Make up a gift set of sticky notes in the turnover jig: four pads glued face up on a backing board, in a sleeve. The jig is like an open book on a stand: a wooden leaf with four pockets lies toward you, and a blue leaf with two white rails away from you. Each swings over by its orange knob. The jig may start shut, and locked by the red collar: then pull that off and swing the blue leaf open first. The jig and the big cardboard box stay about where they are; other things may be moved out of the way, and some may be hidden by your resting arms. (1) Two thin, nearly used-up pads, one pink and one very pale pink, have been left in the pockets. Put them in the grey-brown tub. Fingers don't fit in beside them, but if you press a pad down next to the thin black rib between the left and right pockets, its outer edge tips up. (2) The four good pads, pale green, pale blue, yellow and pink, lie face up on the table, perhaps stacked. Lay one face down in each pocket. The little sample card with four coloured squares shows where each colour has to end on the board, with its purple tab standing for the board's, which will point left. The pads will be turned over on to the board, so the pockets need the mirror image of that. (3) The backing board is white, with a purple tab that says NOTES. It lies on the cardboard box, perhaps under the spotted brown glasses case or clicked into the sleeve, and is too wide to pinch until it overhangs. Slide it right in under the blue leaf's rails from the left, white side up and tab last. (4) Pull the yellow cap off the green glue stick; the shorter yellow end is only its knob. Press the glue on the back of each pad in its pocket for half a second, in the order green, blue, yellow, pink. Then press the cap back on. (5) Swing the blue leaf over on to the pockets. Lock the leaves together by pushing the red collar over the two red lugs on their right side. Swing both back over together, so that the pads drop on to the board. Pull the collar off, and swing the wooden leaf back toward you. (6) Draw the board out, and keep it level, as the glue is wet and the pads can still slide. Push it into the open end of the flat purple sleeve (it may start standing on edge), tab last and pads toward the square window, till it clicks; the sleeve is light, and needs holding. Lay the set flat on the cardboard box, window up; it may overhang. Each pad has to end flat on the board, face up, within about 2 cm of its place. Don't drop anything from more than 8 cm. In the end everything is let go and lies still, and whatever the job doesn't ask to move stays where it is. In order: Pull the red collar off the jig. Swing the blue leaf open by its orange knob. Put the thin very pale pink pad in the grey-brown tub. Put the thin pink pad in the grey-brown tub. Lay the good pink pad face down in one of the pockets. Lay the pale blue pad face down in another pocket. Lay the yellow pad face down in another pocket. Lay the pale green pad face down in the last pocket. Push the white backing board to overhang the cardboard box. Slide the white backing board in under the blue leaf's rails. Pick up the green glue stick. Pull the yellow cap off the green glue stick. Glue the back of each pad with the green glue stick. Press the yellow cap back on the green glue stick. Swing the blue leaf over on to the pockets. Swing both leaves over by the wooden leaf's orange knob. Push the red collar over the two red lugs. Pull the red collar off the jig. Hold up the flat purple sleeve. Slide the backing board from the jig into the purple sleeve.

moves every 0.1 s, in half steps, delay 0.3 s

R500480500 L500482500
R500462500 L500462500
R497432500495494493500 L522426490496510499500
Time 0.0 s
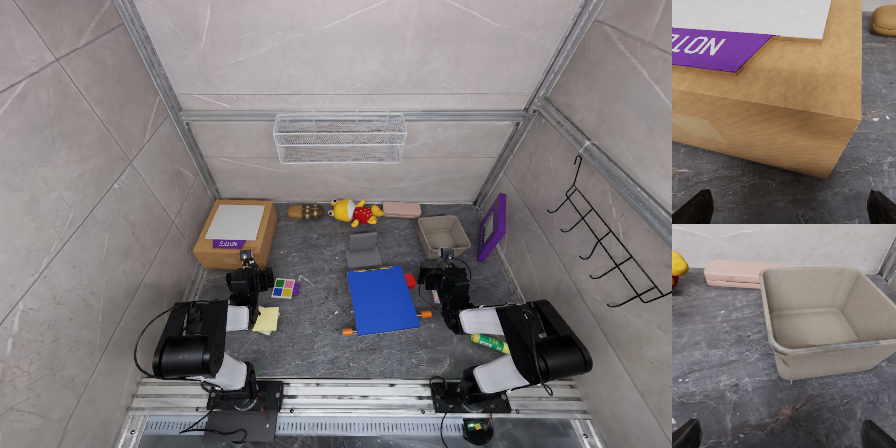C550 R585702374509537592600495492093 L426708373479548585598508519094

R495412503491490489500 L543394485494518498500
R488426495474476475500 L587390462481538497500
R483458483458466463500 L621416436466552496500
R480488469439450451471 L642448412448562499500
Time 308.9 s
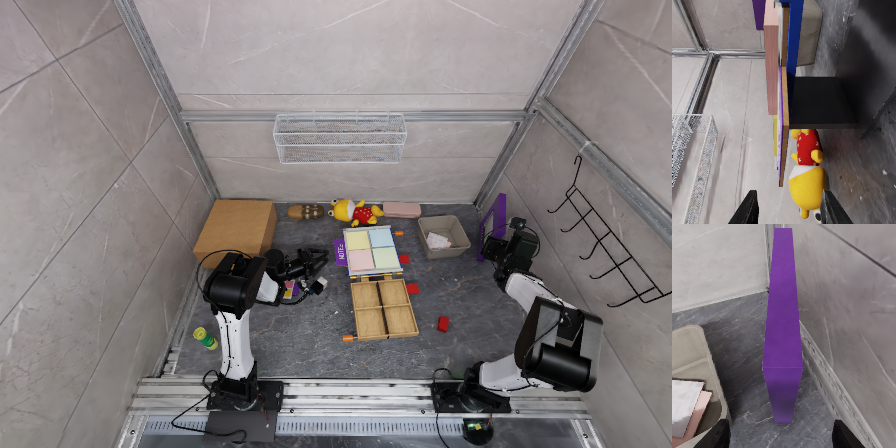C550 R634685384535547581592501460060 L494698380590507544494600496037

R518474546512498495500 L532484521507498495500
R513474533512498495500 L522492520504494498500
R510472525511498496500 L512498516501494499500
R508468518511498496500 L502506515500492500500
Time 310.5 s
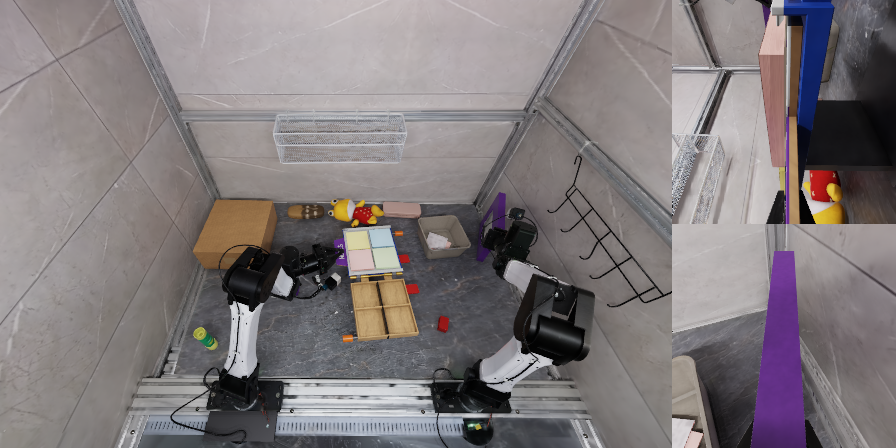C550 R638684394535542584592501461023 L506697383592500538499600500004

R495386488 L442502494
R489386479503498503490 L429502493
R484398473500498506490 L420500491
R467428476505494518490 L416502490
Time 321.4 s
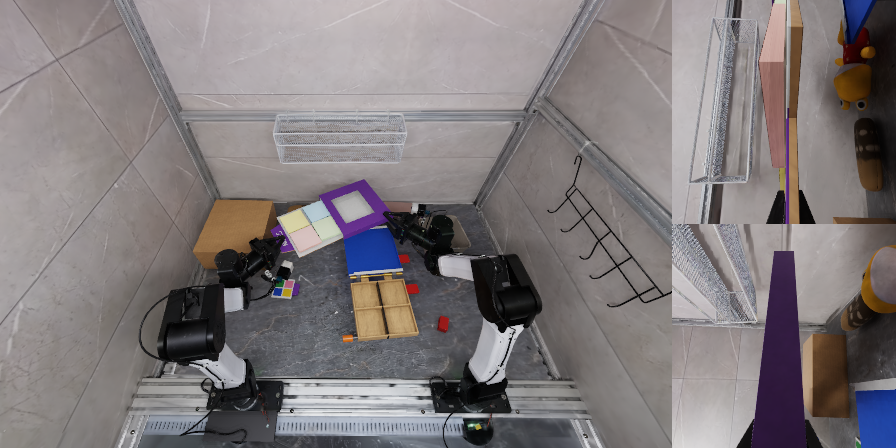C550 R540670402424500565502600503023 L458674382567499574499600501004

R485512490494490500490 L507508495
R484510491494490500490 L505506497
R484508491496492502490 L504506498
R487506491497492500490 L504504498
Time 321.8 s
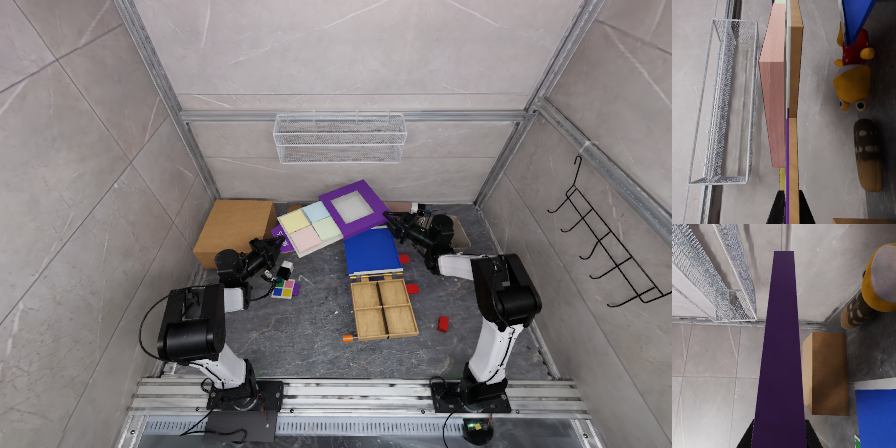C550 R540671402423500564502600503023 L458674382568500574499600501004

R487506491497494500490 L504502498
R487504491497494500490 L504502498
R491502495
R507500507 L492500503
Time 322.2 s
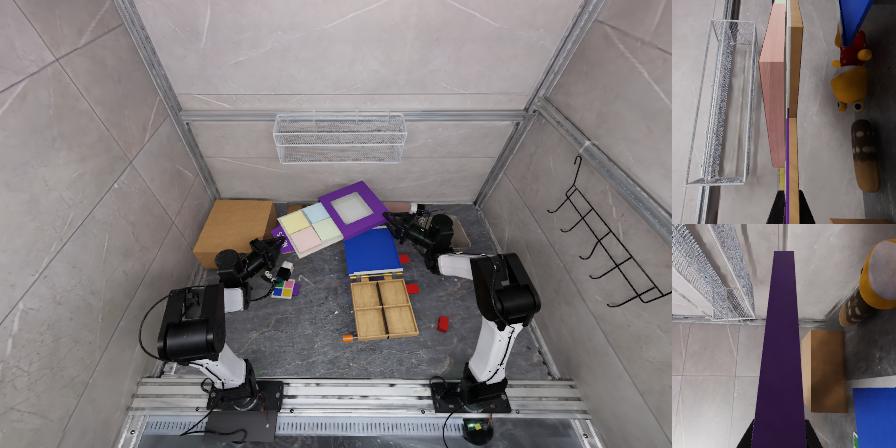C550 R539671402422501562502600502023 L458675381568500573499600500004

R513500509500508500490 L489500504
R513500509500508500490 L489500504
R513500509500508500490 L490500505
R512500508500506500490 L490500505
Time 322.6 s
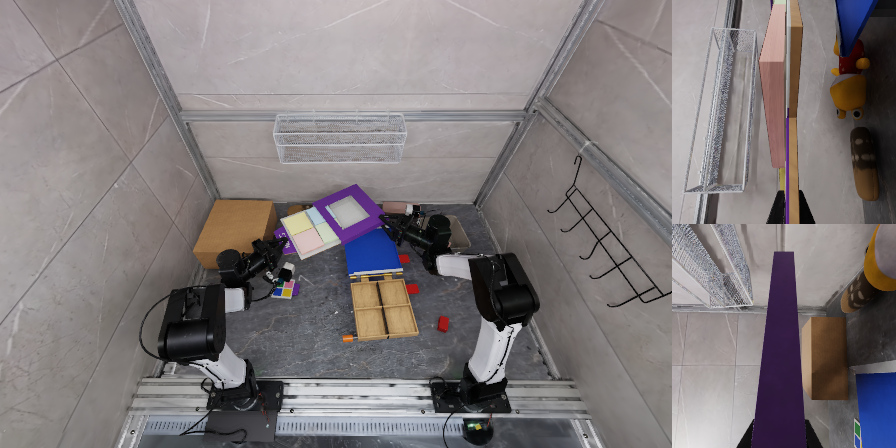C550 R536672399418501558502600501023 L460675381570500571500600500004

R512500508 L490500505
R512500508 L490500505
R510500506 L490500505
R507500507 L493500505
R506500505 L495500503
R506500505 L496500502
R504500504 L496500502
R504500504 L496500502
R504500504
R504500504
R503500503
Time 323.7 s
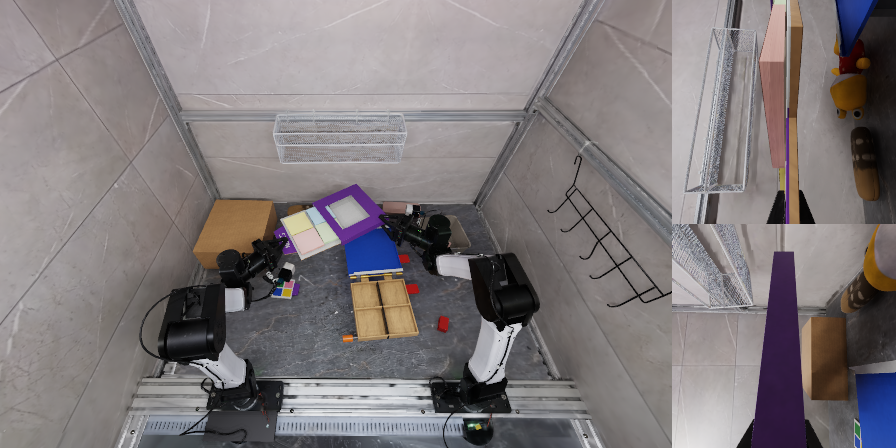C550 R536672399419501558502600501023 L460675381570500571500600500003

hold
hold
hold
hold
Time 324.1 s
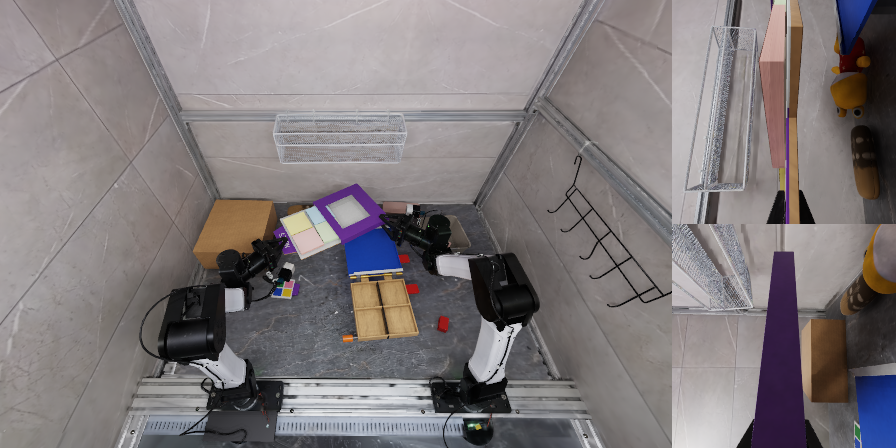C550 R536672400419501559502600501023 L460675381570500572500600500003

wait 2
R499500499
R491500492
R485500487499500499490
R476498482 L501500501
R470496476
R464492471 L504496501
R458490466 L504494501
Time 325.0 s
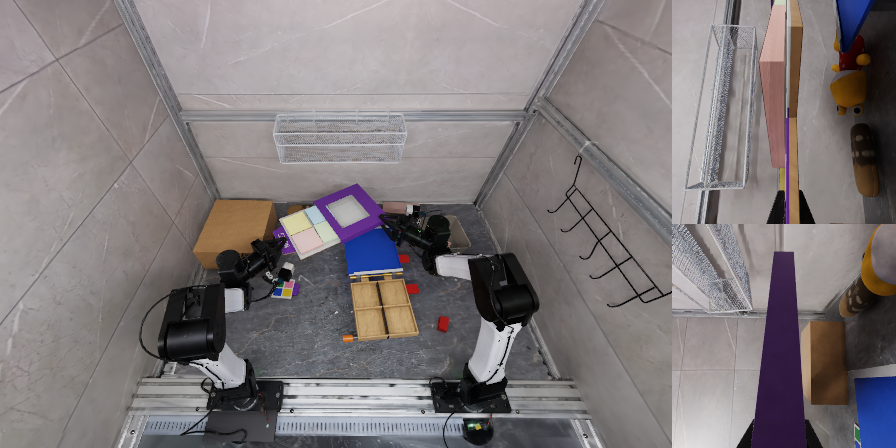C550 R536672400420502560502600500023 L459675381569501573499600500003

R449488461501496501490 L507494501
R445486457501494501490 L508492499
R439486454501490501490 L510492498
R429484448503486500490 L510492498
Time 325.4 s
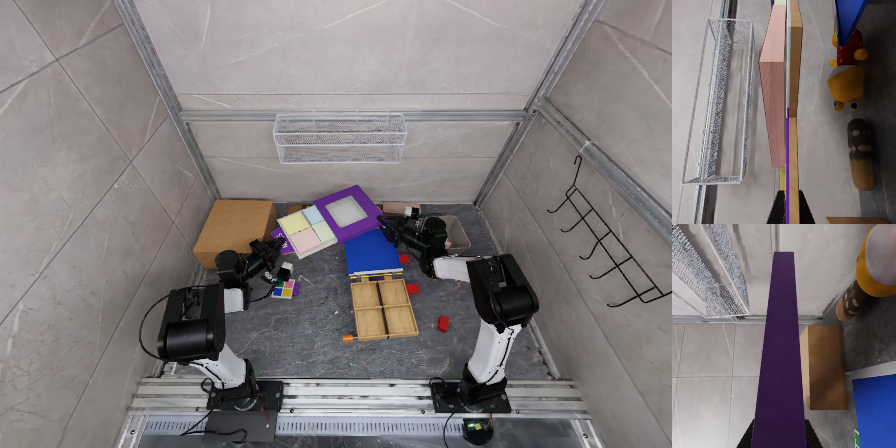C550 R534673399423503564503600499023 L458676381567501574499600499003

R417482443503484503490 L510492498
R410484436503480503490 L513492498
R402484429503476503490 L513492498501506499498
R393484421503470503490 L515492498501506499498
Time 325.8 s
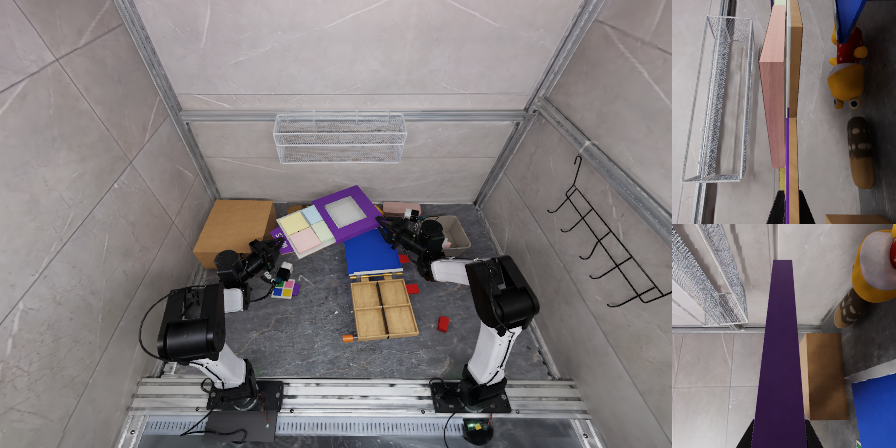C550 R534674399427503568503600499023 L457676381567501574499600499003

R384484416501466501490 L517492496501506499498
R377484410503462503490 L520492496501508499498
R369484403503458503490 L522492496501508499498
R363484398503454503490 L527492494501510499498
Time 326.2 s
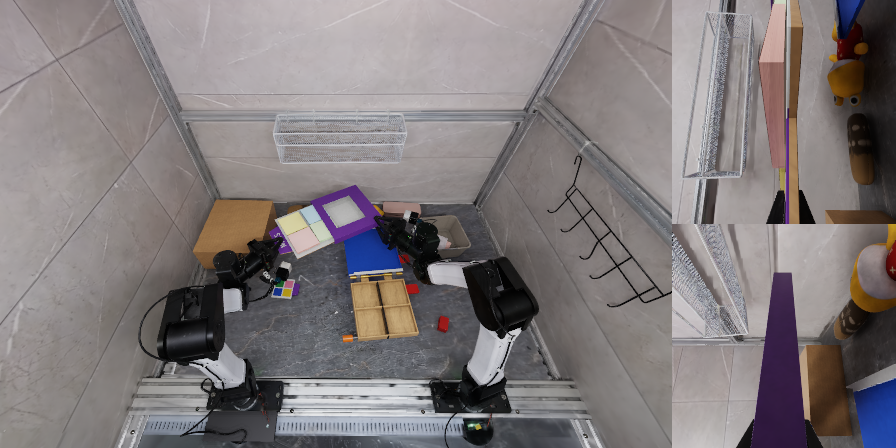C550 R532674400434503575503600499023 L456676382566501575499600499004

R357484392501450501490 L531492495501510499498
R349484387501446501490 L532492494501512499498
R343484382501440501490 L535492494501512499498
R340484379501436501490 L538492491501514499498
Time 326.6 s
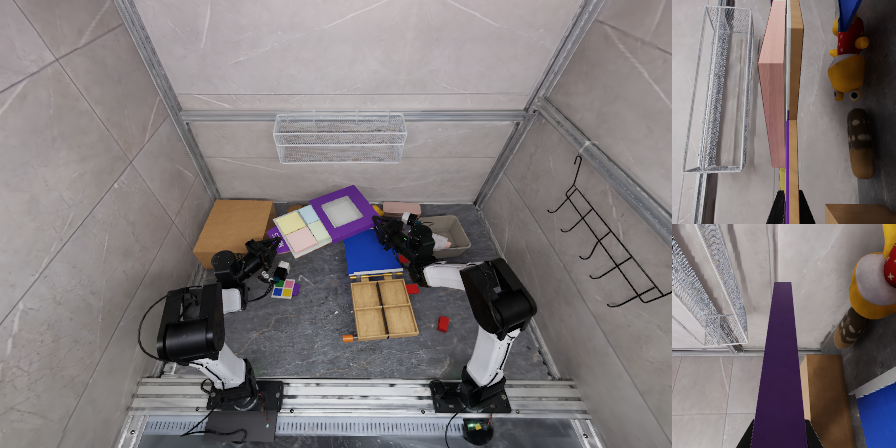C550 R531673400440503580503600498023 L454676382565501576499600499004

R334484377503432503490 L543492490501516499498
R328484372503428503490 L546492487501518499498
R322484369503426503490 L547492486501518499498
R318484365503422503490 L550492486501520499498
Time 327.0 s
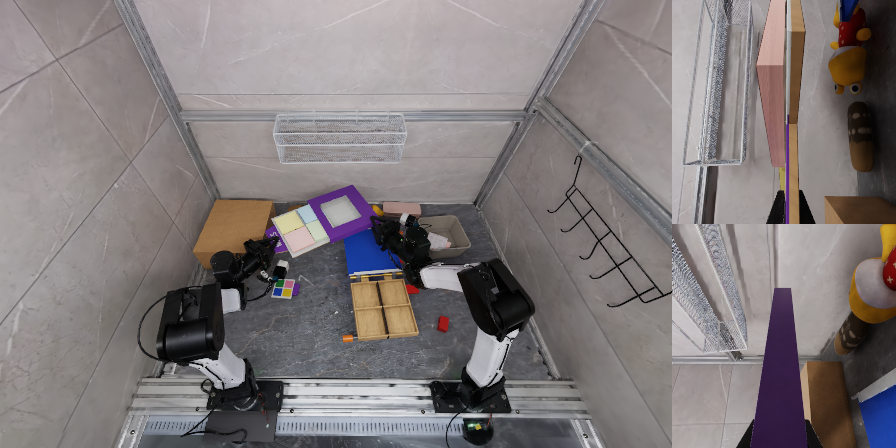C550 R529673400444503583503600498023 L453676383562502578499600499004

R318484365503420503490 L551492484501522499498
R318484365503418503490 L554492484501522499498
R320484365503416503490 L556492482501524499498
R322484366503416503490 L558492482501524499498
